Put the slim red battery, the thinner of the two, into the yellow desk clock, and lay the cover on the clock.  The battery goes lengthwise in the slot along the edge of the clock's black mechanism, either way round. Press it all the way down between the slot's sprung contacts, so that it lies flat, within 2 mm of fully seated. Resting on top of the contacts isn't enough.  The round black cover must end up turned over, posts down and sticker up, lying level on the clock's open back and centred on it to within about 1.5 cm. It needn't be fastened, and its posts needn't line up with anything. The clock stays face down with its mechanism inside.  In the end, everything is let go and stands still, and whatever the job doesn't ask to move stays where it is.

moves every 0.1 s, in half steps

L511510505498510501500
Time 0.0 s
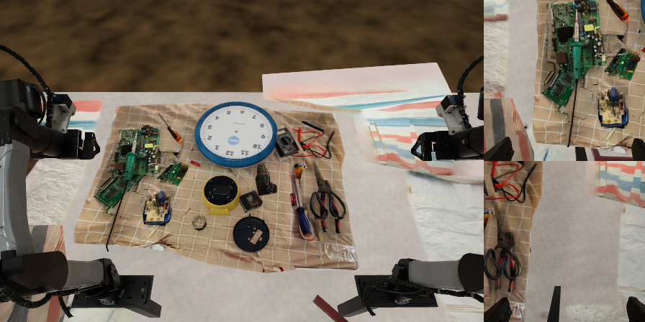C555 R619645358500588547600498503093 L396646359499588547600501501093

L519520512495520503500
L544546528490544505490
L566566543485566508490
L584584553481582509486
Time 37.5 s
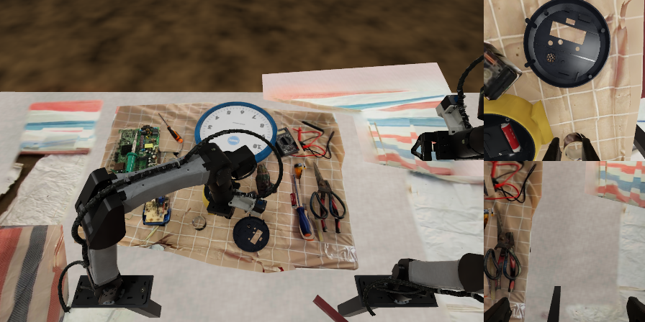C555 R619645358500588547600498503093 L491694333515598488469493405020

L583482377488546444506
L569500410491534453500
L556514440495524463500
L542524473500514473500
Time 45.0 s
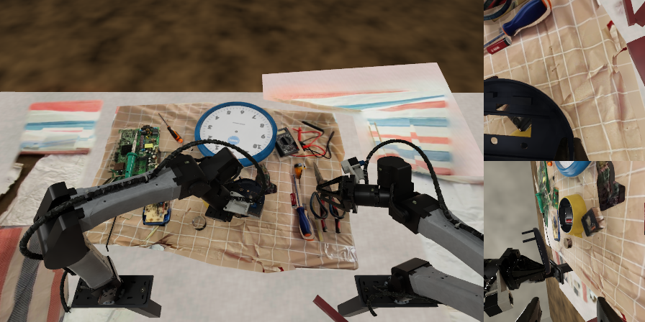C555 R551678346412538528537592491045 L497684334548588496466515407006

R369474512509504572500 L488452574503482482495
R379476511510506555500 L506474535504494487495
R392472513514508542500 L519486520505500489495
R418460517519510533500 L520490517505500489495
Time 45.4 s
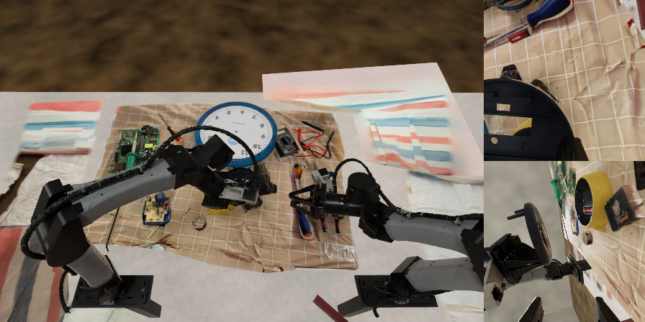C555 R532684344406524523522597488043 L496683339551586498471515406006

R444452525521514527500 L518496516507498492495
R463454524519512520500 L512492514506498494495
R473462519514510515500 L509492513504498495495
R483464516513508512500 L505490512504498495495
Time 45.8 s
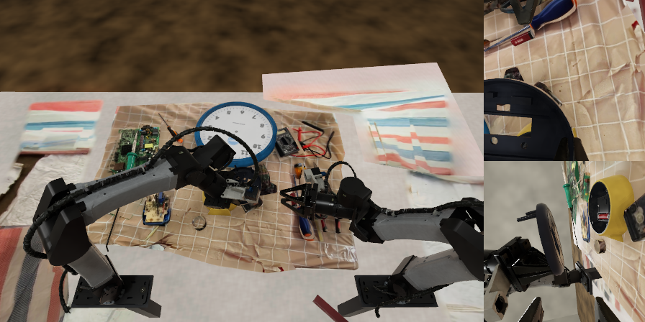C555 R527682345406517528515598491043 L497684340552585498471516406006

R488468513512506510500 L505490512504498495495
R491474510510504509500 L505488510504498495495
R493478508508502507500 L505488510504498495495
R494478506506502506500 L503488509
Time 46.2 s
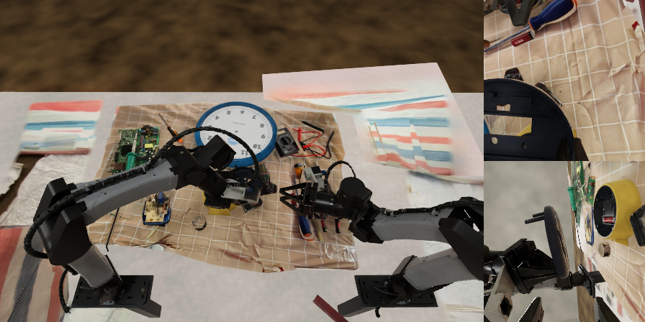C555 R526681346406515530514599493043 L497684340553585498471516406006

R492480506506500506500 L503488509
R492480506506500506500 L503490509
R492480506506500506500 L504490507
R494480506506502506500 L504490507
R494480506506502506500 L503490509
R494482505507500504500 L503488509
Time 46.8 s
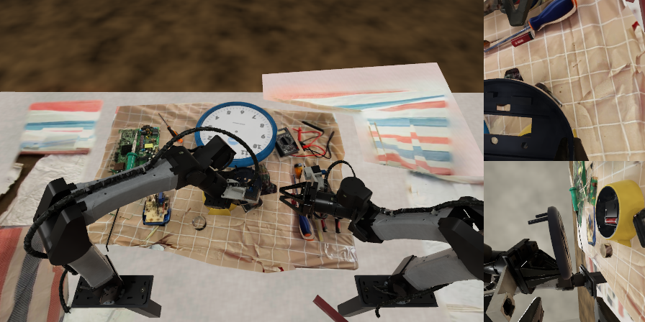C555 R526681346406514530513599493043 L497684340553585498471516406006

R494486505505500504500 L503488509
R495488503505500504500 L503488509
R495488503 L503488509
R495490503 L503488509
R495490503 L503488509
R495490503 L503488509
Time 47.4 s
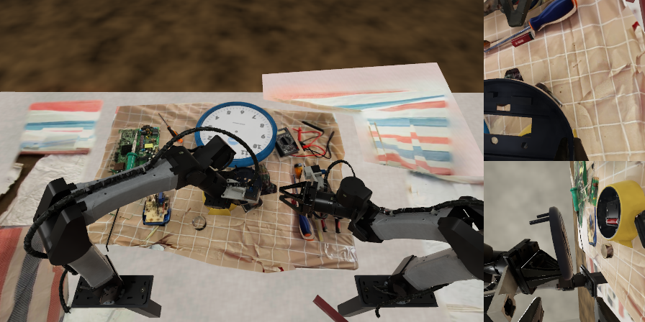C555 R526680346406514530513599493043 L497684340553585499471517406006

R495488503 L504488507
R496488501 L505490506
R498490501 L503490505
R498492501 L501490504
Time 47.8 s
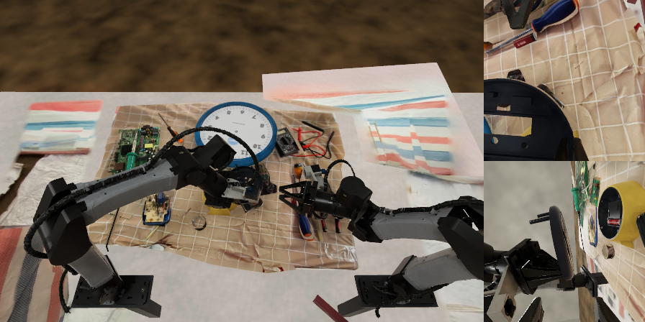C555 R526680347406513530512599494043 L498683340554584499471517406006

R498492501 L501492504
R498492501 L501492504
R498492501 L501492502
R498492501 L501492502
R498494501 L501492504
R498492501 L499492504
R498494501 L499492502
R498494501 L499492502
R498496499 L499492502
R498496499 L501492502
R498496499 L499492502
R498496499 L499492502
R498496499 L501492504
R498496499 L501492502
R498496499 L499492502
L499492502
L499492502
L499492502
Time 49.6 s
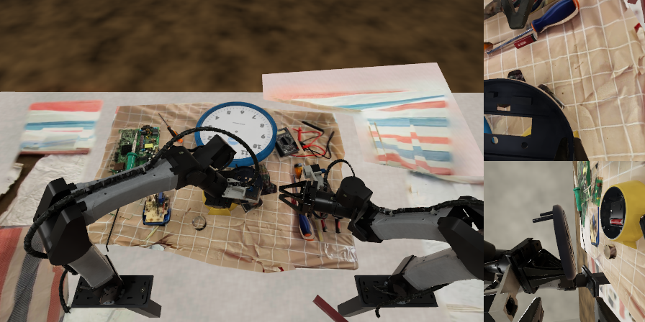C555 R525679346405512530511599495043 L498683341554584499471517406006

L499492502
L501492502
R490500505506500500500 L501492502
R479500508513500498500 L501492502
R462502514524498497507 L499492502
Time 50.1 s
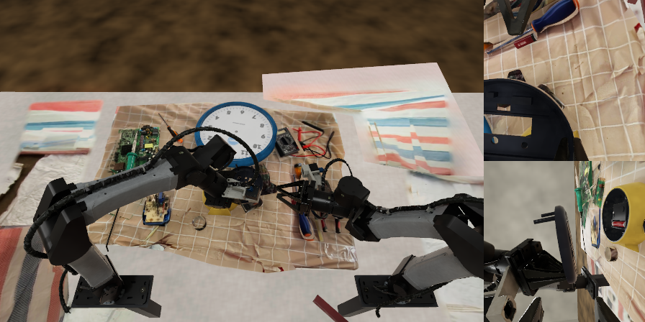C555 R523679347405512530512599498044 L498683341554584499471517406006

R452500519533498495507 L501492502
R452500521528500496500 L501492502
R456498520521500498500 L499492502
R466496517513502500500 L499492502
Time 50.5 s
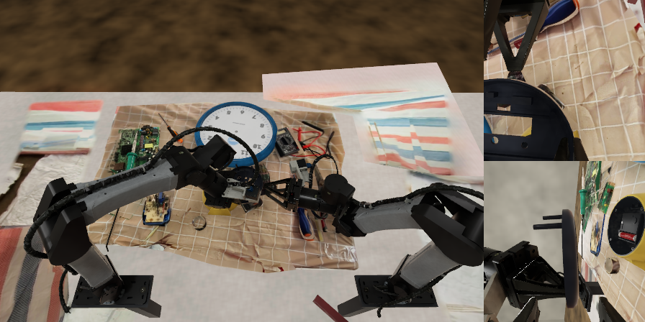C555 R515679350405510530513599510049 L498683341554584499471517406006

R473500515506502500500 L499492502
R480504511 L501492502
R483506507 L501492502
R490508505 L499494502
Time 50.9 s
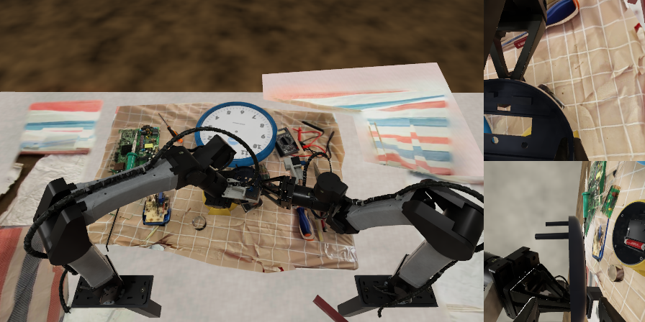C555 R511679351405508530513598512049 L498683341554584499471517406006

R493506504 L499492502
R497506503501502498460 L501492502
R499508502501500498460 L501494502
R499508502501500498470 L499492502
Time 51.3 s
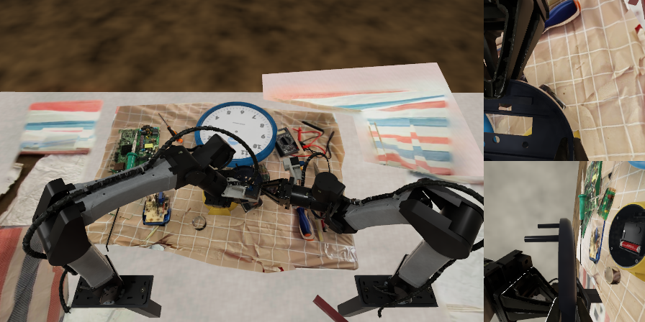C555 R511680352406510532515598511012 L498683341554584500471518406006

R499496498501498502488 L499500502
R499494498501498502489 L500498500
R499494498501498502489
R499494498501498502489
R499494498
R499494498
R499494498
R499494498
R499494498
R499494498
R499494498
R499494498
R499494498
R499494498
R501494498
R501494498
R501494498
R501494498 L499500502500500500521
R501494498 L499500502500500500521
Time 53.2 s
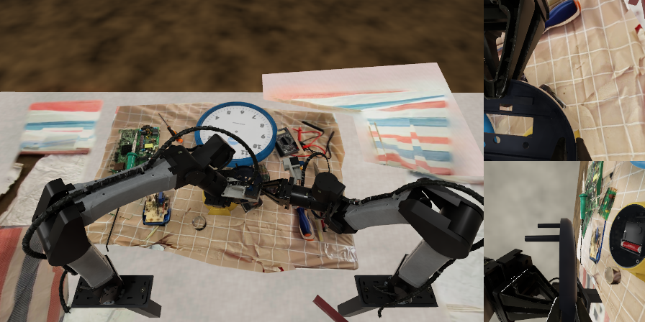C555 R510680352405509531513598513011 L498682341554584500471518406017

R500496500 L502500501499500502516
R501506502 L500502500
R501508502 L498506499
R503512503497504495490 L496512499
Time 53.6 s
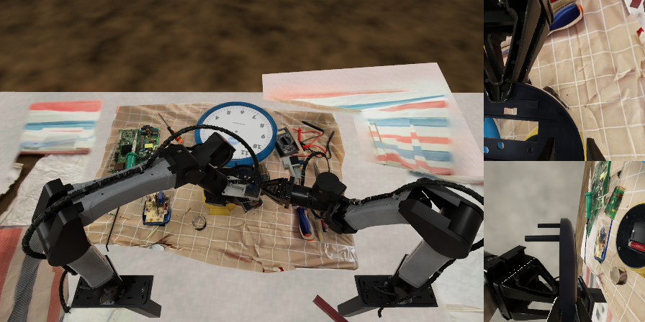C555 R510678352405507530511598514011 L498681341555583501472520406025

R503514505495504494490 L490474499
R503514505495504494490 L488434498
R503516505495504494490 L478402497497498503500
R503516505495504494490 L462398495496496507500
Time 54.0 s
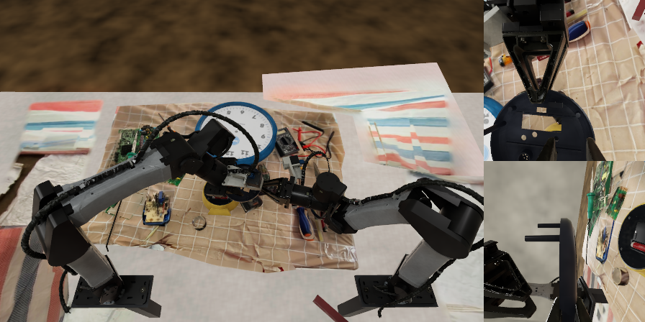C555 R510677352405505530510598515011 L499667343558581503473523407025

R503518505496504493490 L422450489483466514500
R503520505494504492490 L391492486474438517500
R501522504506504487490 L366530486465414519500
R500520506520504481490 L361546495465402519500
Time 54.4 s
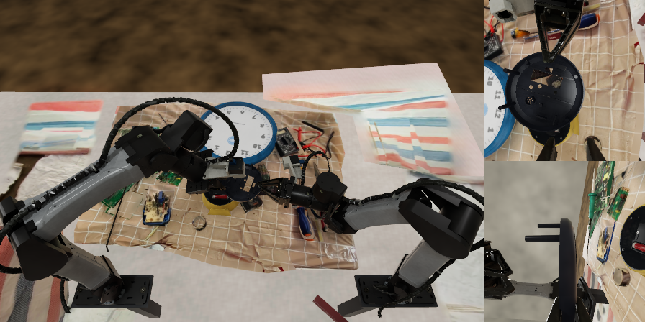C555 R510677352405505530510598517011 L485660341554583513499515401025

R493518508554502468490 L367554505465398519500
R490516514584502457490 L370556508466398517500
R487518515607504445490 L384552509470408516500
R488520517621504439490 L398548505473418515500
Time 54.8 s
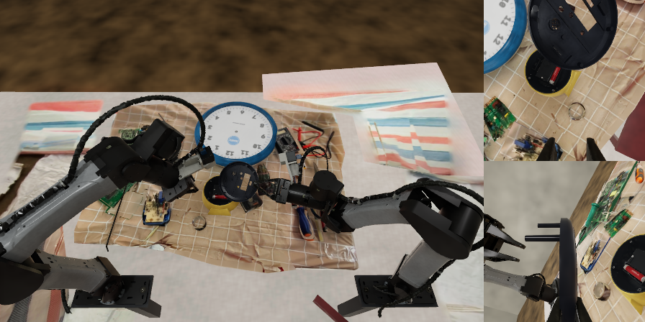C555 R507675352405506529521581554011 L467663342542588524545503411025

R490522518629506435490 L425540500479440513500
R492520520633506434490 L444538500482456511500
R489522522634506432490 L463534497486474510500
R487526523634504430490 L474530496491484510500
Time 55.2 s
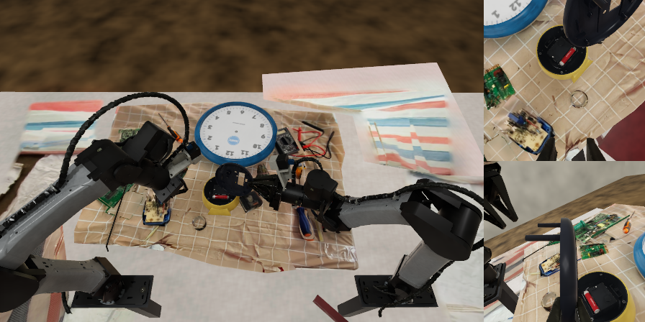C555 R504674352406507533534524591011 L460665343536589527562499422025

R481538528633500426490 L480528496493492510500
R476552530631498421490 L483526495493494510500
R472570531626498415490 L485524495493496510500
R472580529625496413490 L485524495493498508500
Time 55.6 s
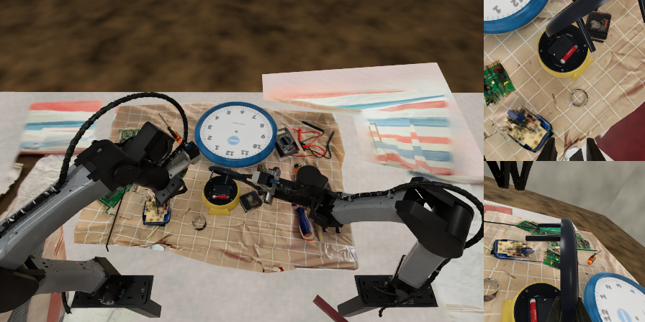C555 R498673355407509536528453584011 L460665342535590527564498423025

R473582527623496412490 L487524496495498509500
R473580527625496413490 L487524496495498509500
R477582527620496415490 L487524496495498509500
R482586526615496416490 L489524497495498509500
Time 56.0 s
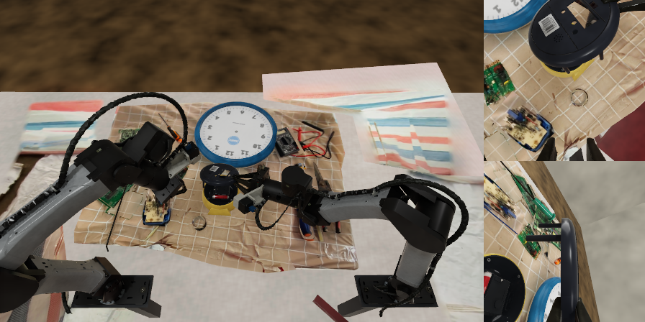C555 R491679357410515540501407538011 L460665343535590527564498423025

R493590523581502435490 L489524497495498509500
R502592520546504453490 L489524497495498509500
R508586515520506468490 L489524497495498509500
R510574514508508480490 L489524497495498509500
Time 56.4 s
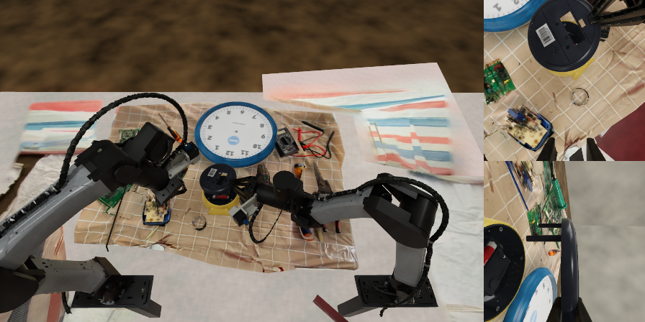C555 R490687359412520543484402512011 L459666342534590527564499424025

R513560512503508484490 L490520497496500507500
R514552508500508487490 L492514498496500505500
R515548507498508487490 L496510499
R515548507496508486490 L496508499
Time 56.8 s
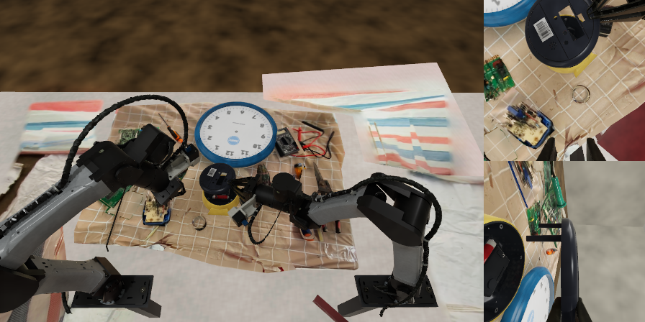C555 R489688360412517544485402508011 L458667342532591526565499424025

R515550505495508484490 L496508499
R515552505495506484490 L496506499
R515552505493506483490 L496506499
R516554503493506483490 L496506499
